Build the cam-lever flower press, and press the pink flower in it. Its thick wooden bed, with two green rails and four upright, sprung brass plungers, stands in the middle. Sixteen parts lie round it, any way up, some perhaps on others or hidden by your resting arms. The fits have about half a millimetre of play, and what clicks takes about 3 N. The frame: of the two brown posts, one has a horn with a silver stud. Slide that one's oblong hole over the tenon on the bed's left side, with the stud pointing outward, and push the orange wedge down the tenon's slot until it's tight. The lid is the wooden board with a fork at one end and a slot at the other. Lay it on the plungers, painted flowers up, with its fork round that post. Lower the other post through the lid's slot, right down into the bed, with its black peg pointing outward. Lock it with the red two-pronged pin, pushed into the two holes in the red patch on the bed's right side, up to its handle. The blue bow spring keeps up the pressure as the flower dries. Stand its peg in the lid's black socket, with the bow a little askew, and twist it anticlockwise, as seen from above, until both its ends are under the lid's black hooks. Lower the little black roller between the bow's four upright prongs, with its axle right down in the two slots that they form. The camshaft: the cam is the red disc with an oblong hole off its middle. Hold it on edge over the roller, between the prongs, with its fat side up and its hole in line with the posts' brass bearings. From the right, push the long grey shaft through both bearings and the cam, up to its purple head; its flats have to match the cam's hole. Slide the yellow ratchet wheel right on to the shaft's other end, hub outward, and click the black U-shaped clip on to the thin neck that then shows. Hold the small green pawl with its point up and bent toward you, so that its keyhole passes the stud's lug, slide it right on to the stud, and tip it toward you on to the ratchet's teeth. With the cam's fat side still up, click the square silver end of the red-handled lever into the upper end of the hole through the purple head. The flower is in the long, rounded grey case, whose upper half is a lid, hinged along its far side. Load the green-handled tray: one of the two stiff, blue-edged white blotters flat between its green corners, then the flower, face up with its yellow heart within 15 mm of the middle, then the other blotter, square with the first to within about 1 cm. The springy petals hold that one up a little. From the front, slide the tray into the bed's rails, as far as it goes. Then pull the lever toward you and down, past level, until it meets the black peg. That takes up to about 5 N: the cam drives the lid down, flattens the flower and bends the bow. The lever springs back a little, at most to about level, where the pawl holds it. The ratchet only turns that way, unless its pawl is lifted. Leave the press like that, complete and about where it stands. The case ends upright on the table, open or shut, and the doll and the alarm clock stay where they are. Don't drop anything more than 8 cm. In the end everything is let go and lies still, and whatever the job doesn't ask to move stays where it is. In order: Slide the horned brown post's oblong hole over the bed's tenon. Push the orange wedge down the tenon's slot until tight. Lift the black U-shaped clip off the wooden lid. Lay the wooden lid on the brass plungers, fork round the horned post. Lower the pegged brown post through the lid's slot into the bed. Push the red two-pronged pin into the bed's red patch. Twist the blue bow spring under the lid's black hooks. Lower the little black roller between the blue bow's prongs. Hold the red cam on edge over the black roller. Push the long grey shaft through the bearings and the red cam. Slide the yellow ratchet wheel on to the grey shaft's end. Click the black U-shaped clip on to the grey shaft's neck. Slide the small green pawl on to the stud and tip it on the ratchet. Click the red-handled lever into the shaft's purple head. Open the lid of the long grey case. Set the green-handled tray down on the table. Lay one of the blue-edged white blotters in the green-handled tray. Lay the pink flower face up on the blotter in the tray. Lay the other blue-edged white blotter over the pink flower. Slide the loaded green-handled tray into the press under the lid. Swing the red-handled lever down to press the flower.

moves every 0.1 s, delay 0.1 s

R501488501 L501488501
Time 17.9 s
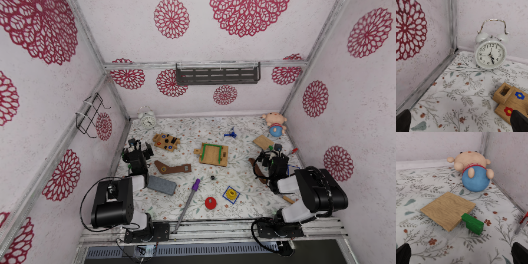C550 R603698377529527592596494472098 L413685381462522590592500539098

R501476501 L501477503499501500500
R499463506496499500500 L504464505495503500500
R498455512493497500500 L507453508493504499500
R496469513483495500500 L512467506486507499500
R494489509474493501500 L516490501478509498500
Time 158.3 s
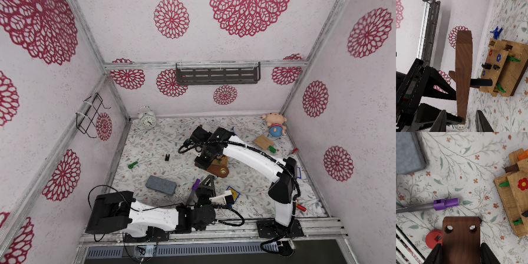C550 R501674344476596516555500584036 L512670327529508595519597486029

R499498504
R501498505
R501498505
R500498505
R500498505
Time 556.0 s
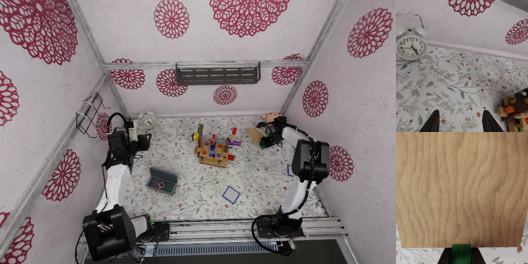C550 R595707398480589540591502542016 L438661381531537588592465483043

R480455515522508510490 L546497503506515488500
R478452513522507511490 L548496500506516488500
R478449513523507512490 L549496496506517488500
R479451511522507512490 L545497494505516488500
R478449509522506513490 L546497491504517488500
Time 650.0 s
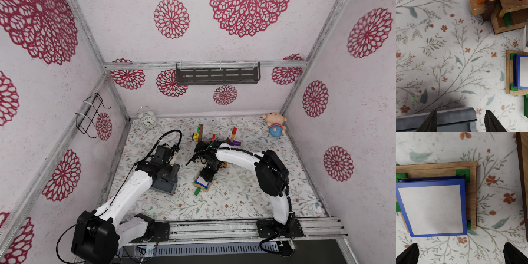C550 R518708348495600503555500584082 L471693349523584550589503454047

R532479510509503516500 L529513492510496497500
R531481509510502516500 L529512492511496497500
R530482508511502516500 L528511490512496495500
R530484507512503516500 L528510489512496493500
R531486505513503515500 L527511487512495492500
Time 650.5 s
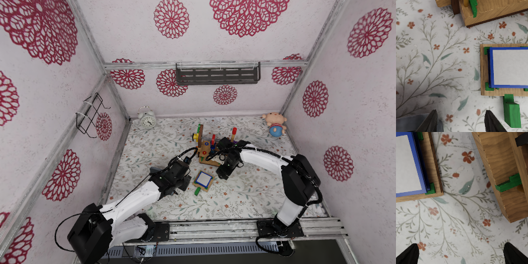C550 R536705349483598511562502578082 L483703340526580554586506450047

R532485506514504514500 L526509486512495490500
R532484508515505514500 L525508484512496489500
R530484509515505513500 L521509483511496489500
R529480513514507512500 L517507485510495489500
R528475516514508510500 L513504487509495489500
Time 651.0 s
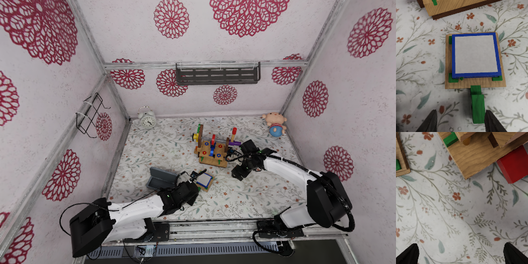C550 R553703350474593526571501570082 L493710328535572560584503446047

R524474517513508509500 L510501491508495489500
R522471518510509507478 L506497499507494491500
R521469519508510506478 L503495504505494494500
R522465521506511506488 L501493507504494496500
R520459523506511505500 L500495506503496498500
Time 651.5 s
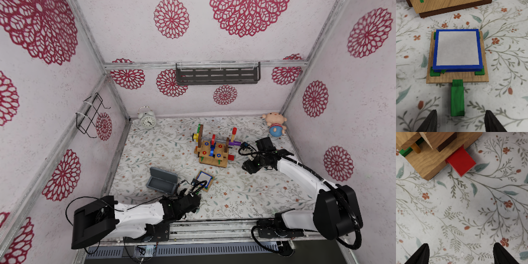C550 R565696357474589538582499557061 L496711325540565564586499448047

R516460520505510504500 L499497505503497499500
R512466515503508504500 L499497504503497500500
R511475510500507503500 L499498503502498500500
R508483507500506503500 L499500502
R506484505500505503500
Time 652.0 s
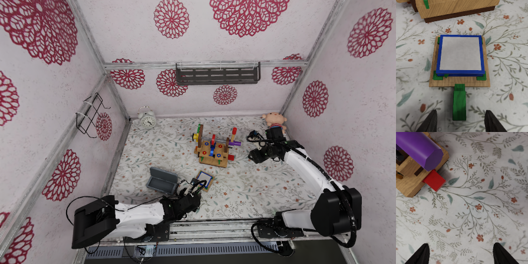C550 R572685365477587544588499547061 L495711326539564567587499450047

R505484504501504503500
R505483506502504503500
R504483506502504503500
R503485506502503503500
R503485506502503503500
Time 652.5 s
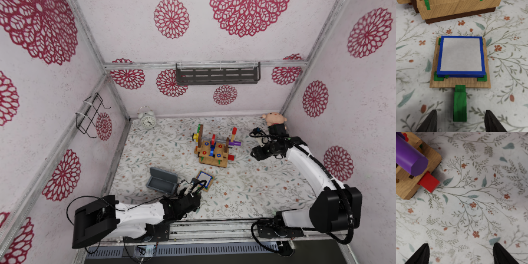C550 R574682366479588543590501543061 L495711326539563567587499450047

R504485506502503502500
R502486505502503502500
R500487504503502502500
R500490503503501502500
R500491503503501502500
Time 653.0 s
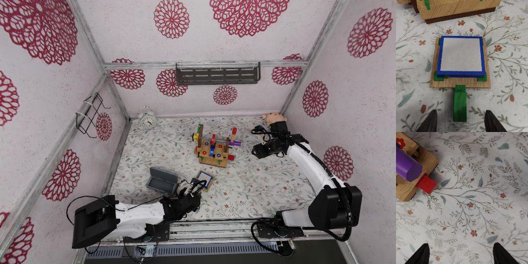C550 R575680366479588543591501541061 L495711326539563567587499450047

R499490503503501502500
R499490503503501502500
R499491503503500502500
R499492502503500502500
R499494501
R498495501
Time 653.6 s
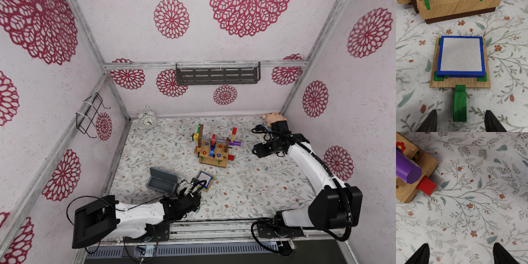C550 R575679367479587544592502540061 L495711326539563567587499450047

R499496501
R499497501
R499498501
R500499502
hold
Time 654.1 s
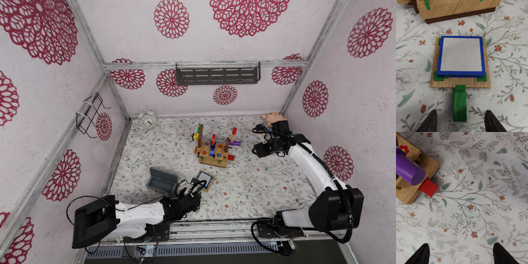C550 R575678367478586545592502540061 L495711326539563567587499450047

hold
hold
hold
L501509503
L501516505500499500500
L501519506
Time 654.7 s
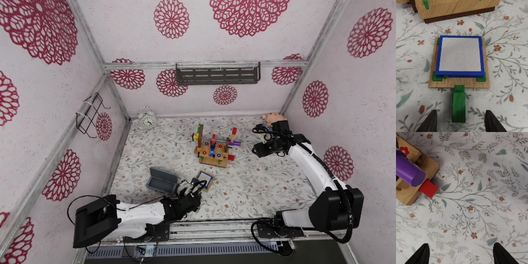C550 R575678367478586546592502540061 L496713326538564566587500450047

L503514507
L506507509502499497500
L507504508502500497500
L505502507502500497500
L504502506
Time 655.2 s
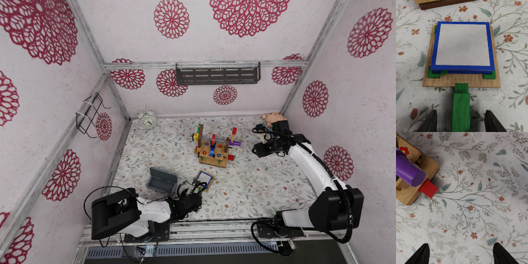C550 R575678367478586546592502540061 L496719328537565566587500451047

L503503506
L502505506
L502505507
L502503505
L501501504
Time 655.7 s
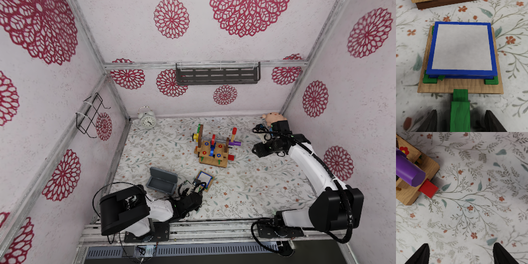C550 R575678367478586546592502540061 L497721330538564567587499451047

L501498502
L500499502
L498500502
L498500502
L498500501
